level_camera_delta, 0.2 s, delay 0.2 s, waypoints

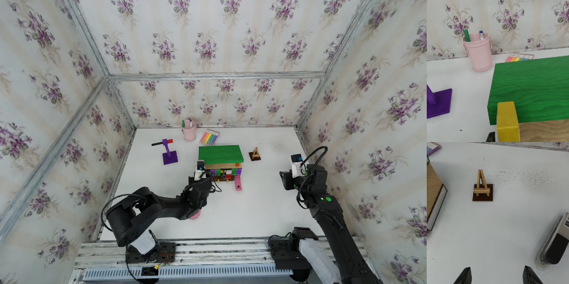R 336 704 403, -12 59 80, 99 0 16, 49. L -64 742 449, -6 20 98, 100 8 5, 9. Camera 884, 0 77 64, 100 0 0

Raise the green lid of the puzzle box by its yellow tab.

R500501500500500500501 L500430560502500494499
